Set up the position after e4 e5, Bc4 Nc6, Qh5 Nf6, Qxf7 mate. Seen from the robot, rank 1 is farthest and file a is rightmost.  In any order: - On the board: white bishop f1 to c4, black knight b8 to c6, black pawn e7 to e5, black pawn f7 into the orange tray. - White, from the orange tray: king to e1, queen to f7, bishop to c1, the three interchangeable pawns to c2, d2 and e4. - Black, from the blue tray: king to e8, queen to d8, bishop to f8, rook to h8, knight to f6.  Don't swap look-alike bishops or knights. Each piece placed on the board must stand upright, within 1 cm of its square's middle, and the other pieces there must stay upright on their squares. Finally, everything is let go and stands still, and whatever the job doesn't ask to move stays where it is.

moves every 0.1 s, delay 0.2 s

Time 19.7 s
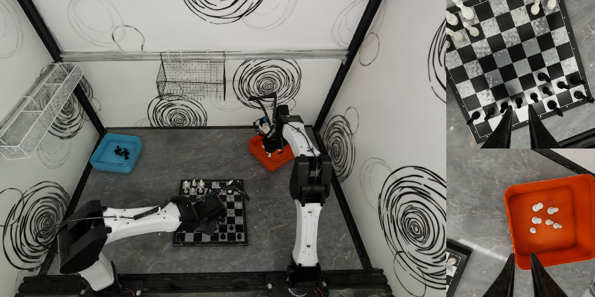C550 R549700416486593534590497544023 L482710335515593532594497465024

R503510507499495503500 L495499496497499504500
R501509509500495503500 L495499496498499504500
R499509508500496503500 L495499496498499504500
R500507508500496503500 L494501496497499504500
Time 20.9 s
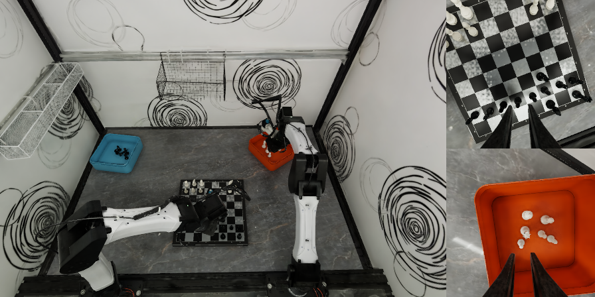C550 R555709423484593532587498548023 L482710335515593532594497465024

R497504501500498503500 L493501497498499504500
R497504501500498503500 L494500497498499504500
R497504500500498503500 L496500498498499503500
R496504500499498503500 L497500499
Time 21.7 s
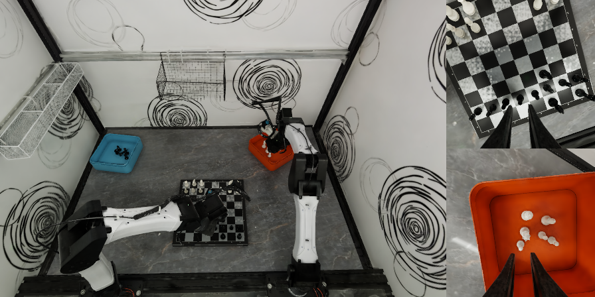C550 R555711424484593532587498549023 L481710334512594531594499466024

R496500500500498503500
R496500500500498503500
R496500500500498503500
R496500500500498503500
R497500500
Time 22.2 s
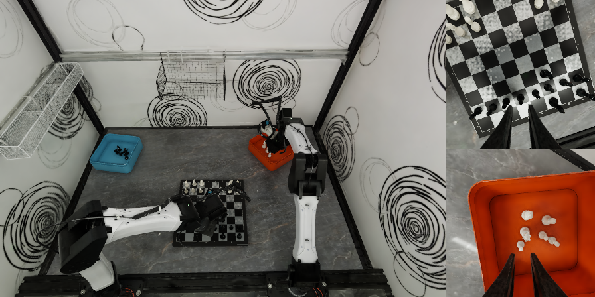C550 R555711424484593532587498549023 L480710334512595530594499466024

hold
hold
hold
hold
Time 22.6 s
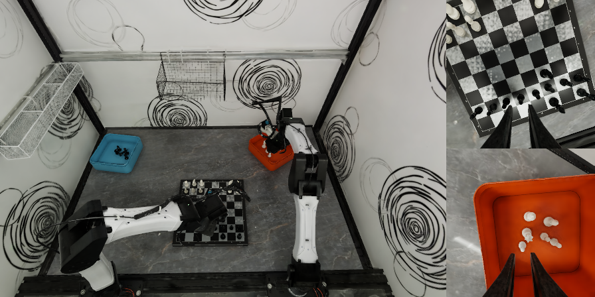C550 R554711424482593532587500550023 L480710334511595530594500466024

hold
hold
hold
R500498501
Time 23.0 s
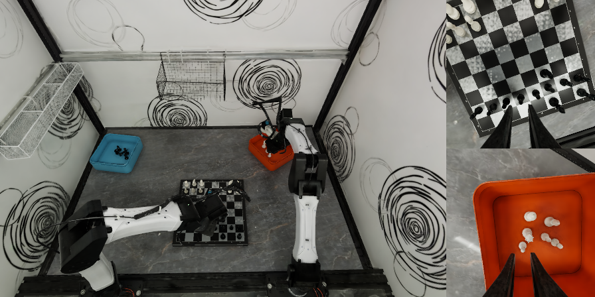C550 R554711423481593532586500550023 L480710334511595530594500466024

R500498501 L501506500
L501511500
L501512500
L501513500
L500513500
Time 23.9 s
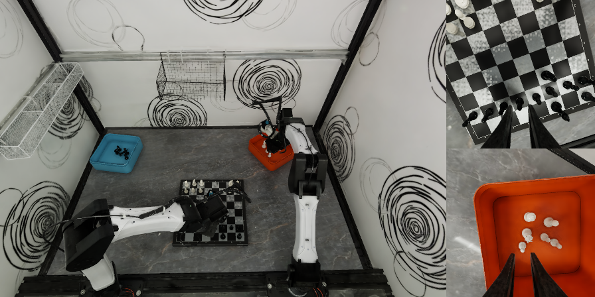C550 R554711424481593532586500550023 L481713335511595530594500466024

L498510499
L498507499
L498506499
L497506498
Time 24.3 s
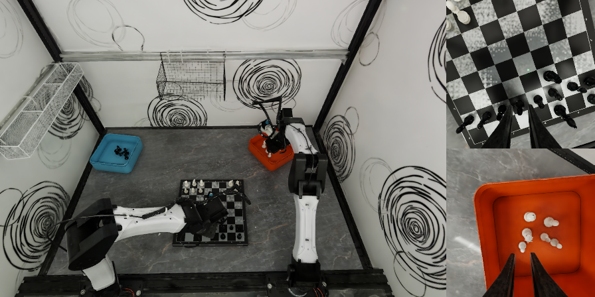C550 R554711424481593532586500550023 L481716335511595530594500466024

L497506498
L497506498
L497507498
L497506498
L497507498
L497506498
L497506498
L497507498
L497507498
L497507498
L497506498
L497506498
L497505498
L498504499
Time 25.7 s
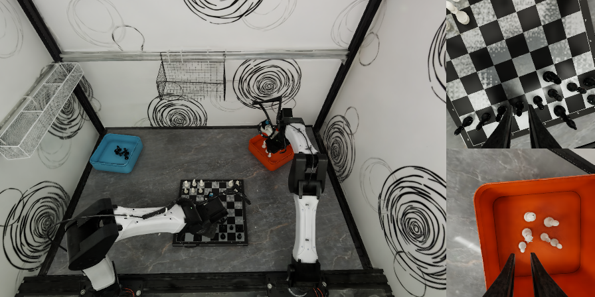C550 R554711424481593532586500550023 L481716335511595530594499466024

L498504499
L498504499
L498504499
L498504499
L498503499
L499502499
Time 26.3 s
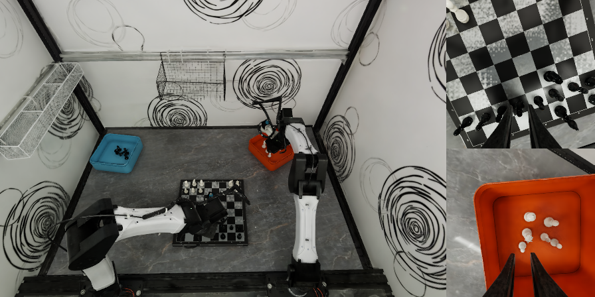C550 R554711424481593532586500550023 L481716335511595530594499466024

hold
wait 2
L499501500500500500495
L499501500500500500495
L500500500500500500494
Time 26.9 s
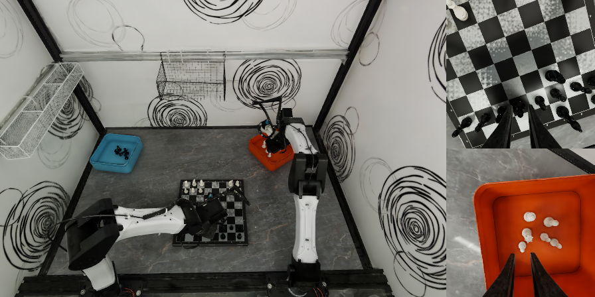C550 R554711424481593532586500550023 L481717334511595530594499466023

L500499500500500500494
L500499500500500500494
L500499500500500500494
L500499500500500500495
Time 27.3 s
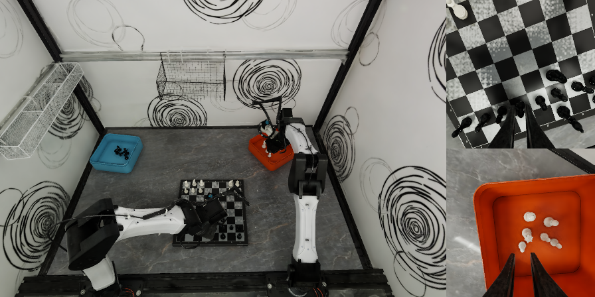C550 R554711424481593532586500550023 L480717334511595530594500466015

L500499500500500500495
L500499500500500500495
L500499500500500500495
L500499500500500500495
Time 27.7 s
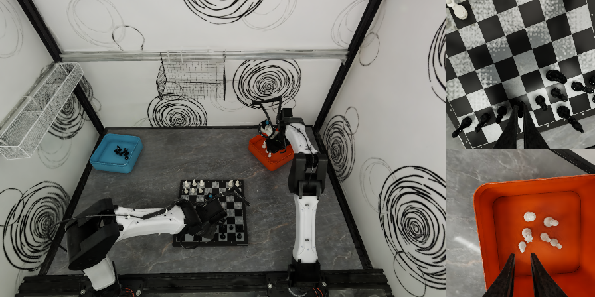C550 R554711424481593532586500550023 L480717334511595530594500466008

L500499500500500500495
L500492500500500500507
L500484500
L500473501500501500500
L501463504501502499500
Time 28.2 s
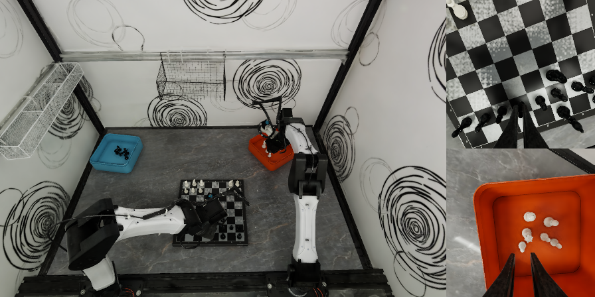C550 R554711424481593532586500550023 L480717334511595530594500466008

L502458515501509498500
L501458524501516498500
L499470532501522500500
L499481531501524501500
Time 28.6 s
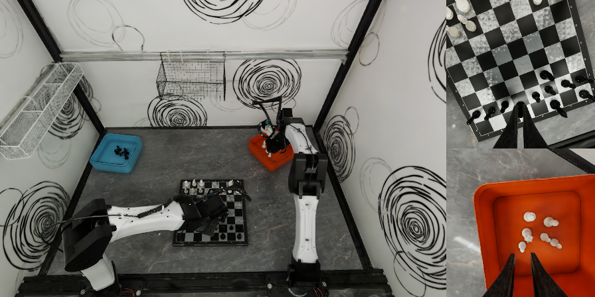C550 R554711424481593532586500550023 L481710336512595529593500463008

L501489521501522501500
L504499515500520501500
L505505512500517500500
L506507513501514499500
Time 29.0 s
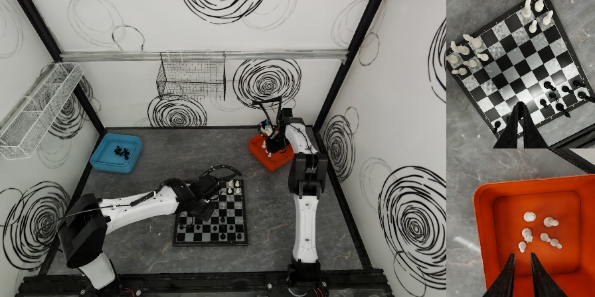C550 R554711424481593532586500550023 L480705346517595527586500448008

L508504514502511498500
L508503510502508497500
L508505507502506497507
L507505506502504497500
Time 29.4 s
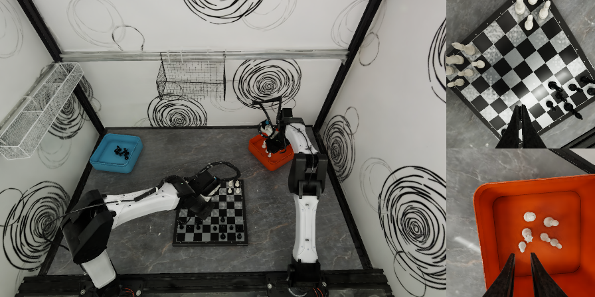C550 R554711424481593532586500550023 L479708348518596524579500439005

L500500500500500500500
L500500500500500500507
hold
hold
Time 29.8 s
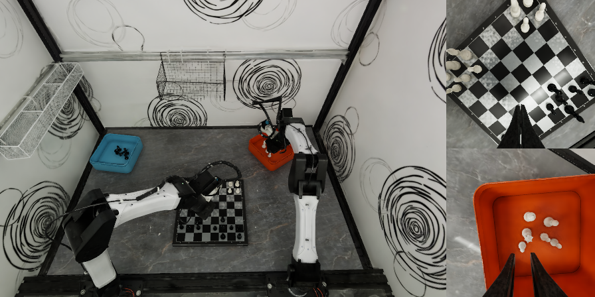C550 R554711424481593532586500550023 L481709349520595524577500436002

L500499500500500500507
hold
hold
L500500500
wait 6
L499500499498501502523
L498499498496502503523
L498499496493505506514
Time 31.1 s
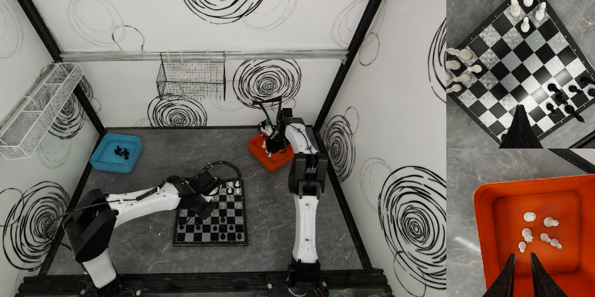C550 R554711424481593532586500550023 L480709349520595524577500436005

L498497496491507508500
L496497494488509511500
L492498490485511514500
L489500487483512517500
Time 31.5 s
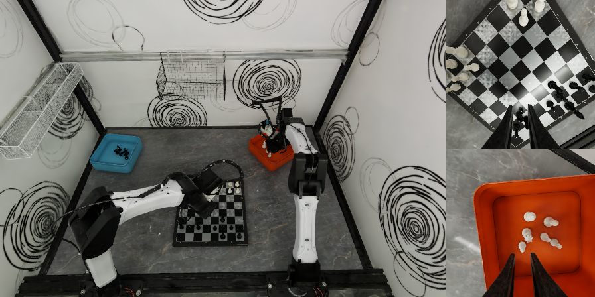C550 R554711424481593532586500550023 L480709348515597518575501434023

L486501484482513519500
L483501482481513520500
L481501480481513521500
L481501479481513521500
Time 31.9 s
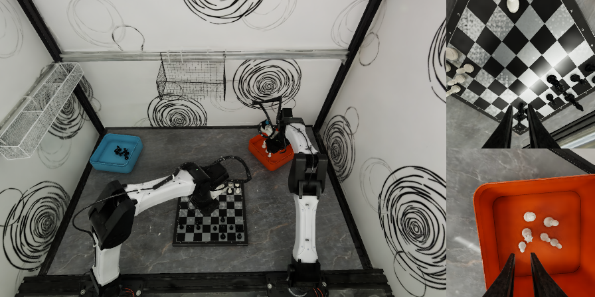C550 R554711424481593532586500550023 L480709347502600504568501427023

L481501479482512521500
L482500482486509517500
L484500483488509516500
L484500484489509516500
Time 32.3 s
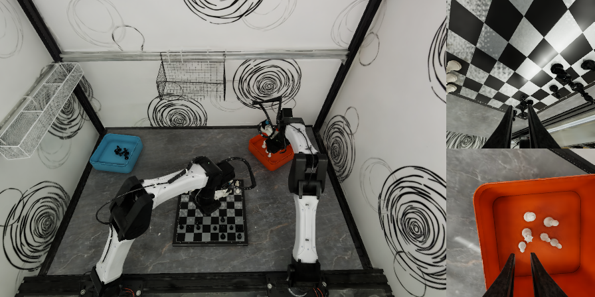C550 R554711424481593532586500550023 L478710345485598490561501420023

L487502487491508514500
L487505488491507513500
L487502490493505510500
L490499493495504507500
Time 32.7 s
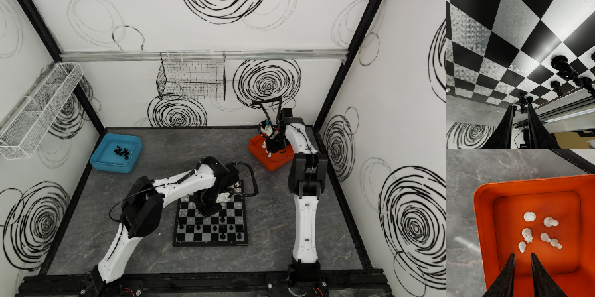C550 R554711424481593532586500550023 L476712342474595484555501417023

L491496494496503505500
L492496494497502505500
L493496495497502504500
L493496495497502504500
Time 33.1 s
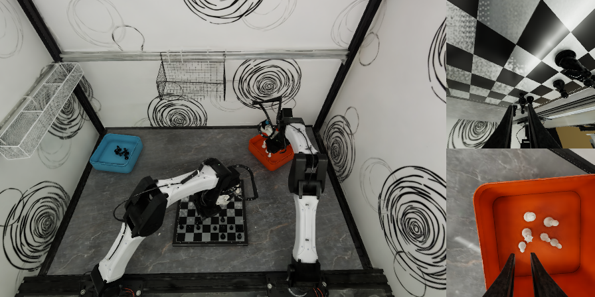C550 R554711424481593532586500550023 L475713341470594482553500415023

L493496495497502504500
L493496495497502504500
L493496495497502504500
L494496495497502504500
L494496495497502504500
L493497495497501504500
L493497495497501504500
L493497494497502504500
L493497494497502504500
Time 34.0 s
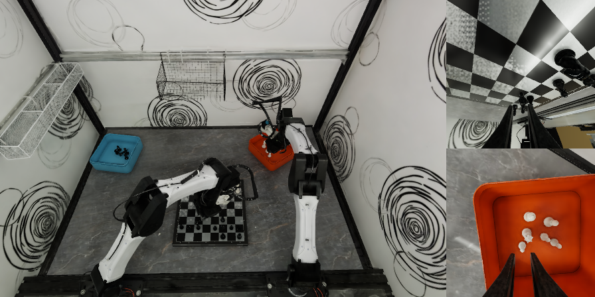C550 R554711424481593532586500550023 L475713341470594482553500415023

L493497494497502504500
L493497494497502504500
L493497495497501504500
L493497495497501504500
L494498495498501504500
L495498496498501503500
L495498496498501503500
L495498496498501503500
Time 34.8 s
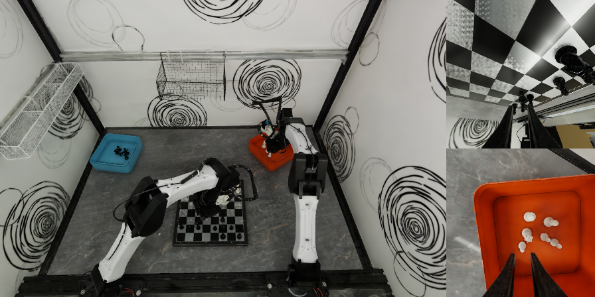C550 R554711424481593532586500550023 L474712341469593481553500415023

L495498496498501503500
L495498496498501503500
L495498496498501503500
L496499497498501503500
L498499498
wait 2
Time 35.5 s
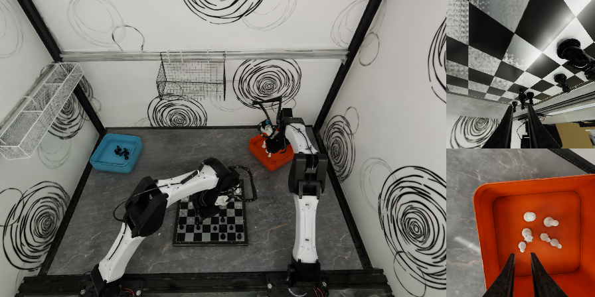C550 R554711424481593532586500550023 L473712340468592480553500415023

hold
hold
L499506499498498503500
L498511498496496505500
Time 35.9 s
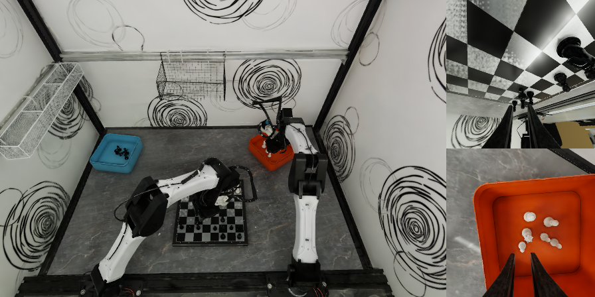C550 R554711424481593532586500550023 L473712340467592480552500415023

L498512497495495505500
L497511497496495504500
L498507498498496502500
L500506498499497500500
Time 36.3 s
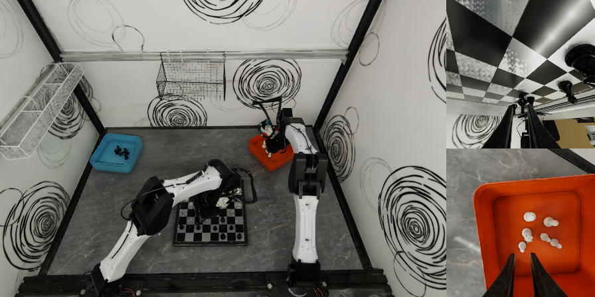C550 R554711424481593532586500550023 L473715340463590477553500415023

L500507499499497500500
L501510499499497500500
L501510499499497500500
L501508500500497499500
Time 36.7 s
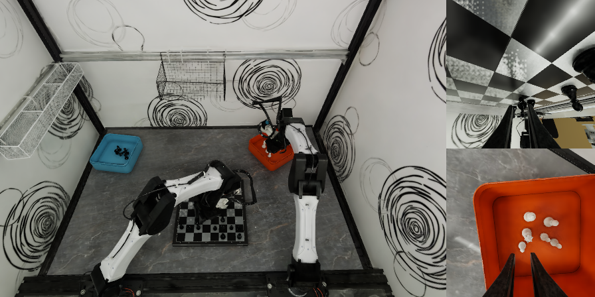C550 R554711424481593532586500550023 L473716339462589476553500415023

L501506500500497499500
L501504500500497499500
L500504499500497499500
L500504499500497499500
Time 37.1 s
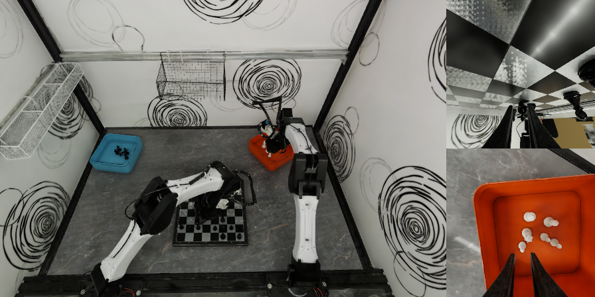C550 R554711424481593532586500550023 L473718339461589475554500416023

L500504499500497499500
L500504499
L500504498
L500502498
L500502498
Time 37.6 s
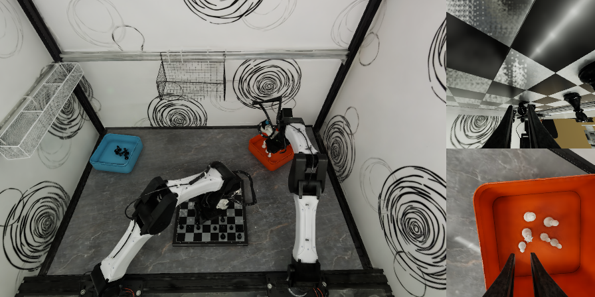C550 R554711424481593532586500550023 L473718340462589476554500416023

L500502499
L500502499
L500502499
L500501498
L500501498
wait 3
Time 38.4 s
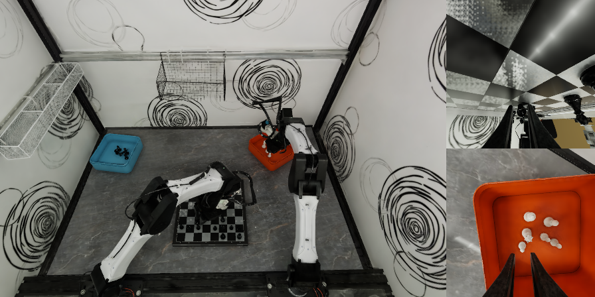C550 R554711424481593532586500550023 L473719339462589475555500416023

hold
hold
hold
hold
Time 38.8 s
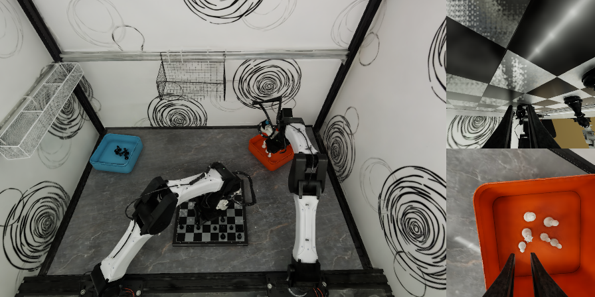C550 R554711424481593532586500550023 L473719339462589474555500417023

L500498501500500499495
L500498501500500499495
L500498501500500500494
L500498501500500500494
L500498501500500500494
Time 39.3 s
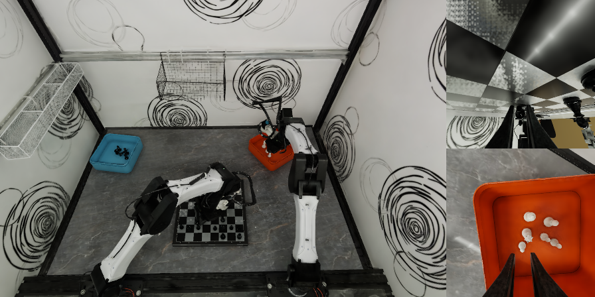C550 R554711424481593532586500550023 L473719339462589474556499417018

L500498501500500500495
L500498501500500500495
L500498501500500500495
L500498501500500500495
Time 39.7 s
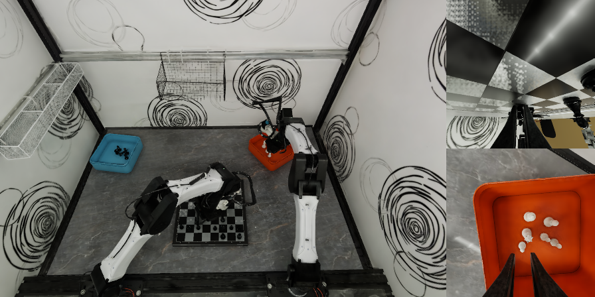C550 R554711424481593532586500550023 L473719339462589474556499417010

L500498501500500500495
L500498501500500500495
L500498501500500500507
L500491501501500498500
L499483500502500497500
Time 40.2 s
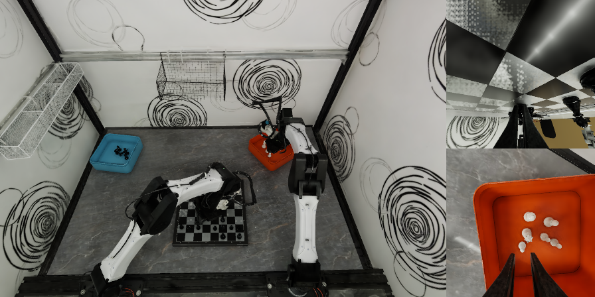C550 R554711424481593532586500550023 L473719339463589474556499417008

L499473500504501495500
L499462500506501492500
L499455500508502489500
L498455500509504488500
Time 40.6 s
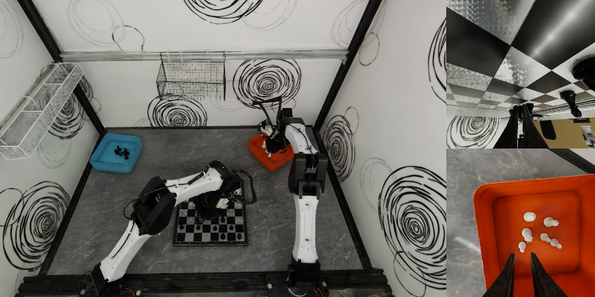C550 R554711424481593532586500550023 L474716339465591476556500417008

L500468502511507485500
L502481505512509482500
L505491509514511479500
L511494514515511476500
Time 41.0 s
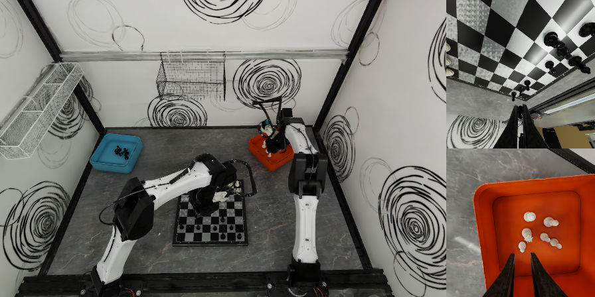C550 R554711424481593532586500550023 L473703339476596485554500416008

L516495517516512473500
L520495518517512471500
L521495518517512470500
L523493518516513469500
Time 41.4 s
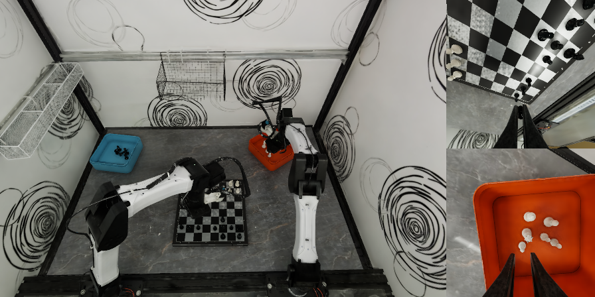C550 R554711424481593532586500550023 L471701339492600495546499411008

L524492519516513468500
L525491520516513467500
L526490519516513467500
L527488519516514466500
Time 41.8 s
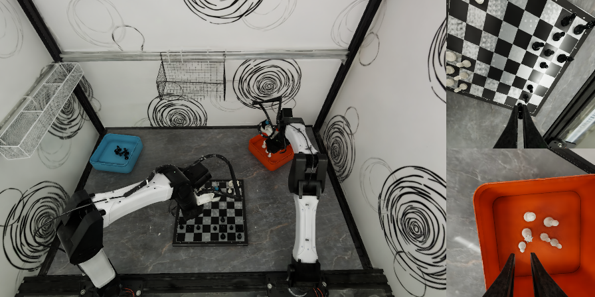C550 R554711424481593532586500550023 L471702340515599504538498408008

L528486518516514466500
L527484518516514465500
L527482517516514464500
L527481517516515464500
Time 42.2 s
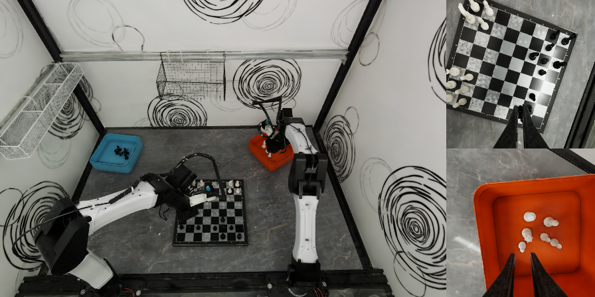C550 R554711424481593532586500550023 L473704342539592508530495405008

L527479516515515463500
L526478515515515463500
L524478514515515463500
L523481512515515463500
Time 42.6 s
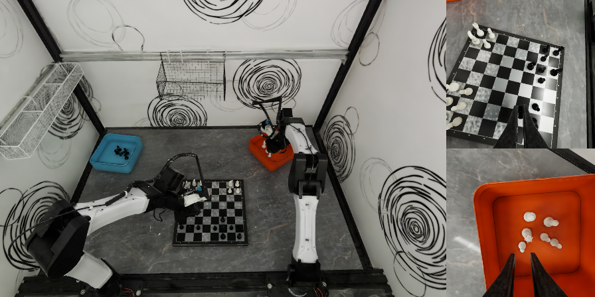C550 R554711424481593532586500550023 L475705344563578508522493403008

L521485511514515464500
L519486509514515464500
L517486508514513467500
L515485506514511471500
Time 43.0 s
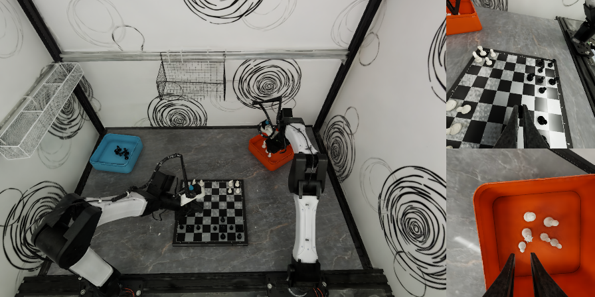C550 R554711424481593532586500550023 L478706347582557504512491401008

L512484504513510476500
L510483503513508482500
L507486502512506487500
L506490500511504490500
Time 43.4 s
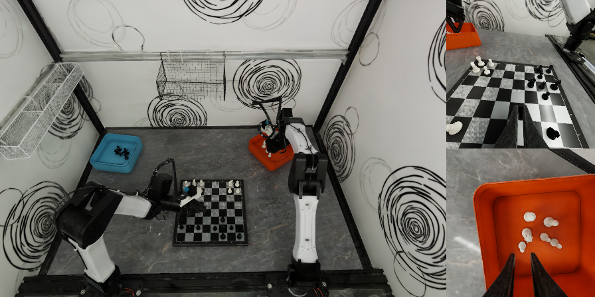C550 R554711424481593532586500550023 L481708349592539500504491400008

L504496499509504492500
L503499498508503493500
L503497498507503494500
L503493498508503494500
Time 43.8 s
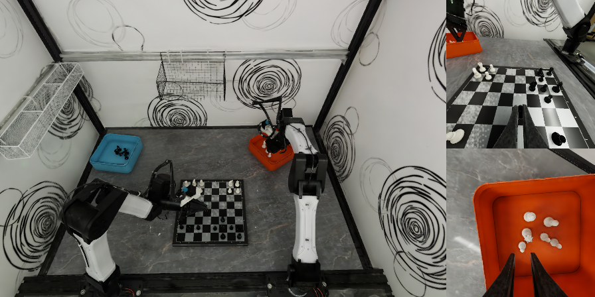C550 R554711424481593532586500550023 L482708349594534500502494400008

L503491499508503494500
L503491498507503494500
L502492498507503495500
L502493497506503495500
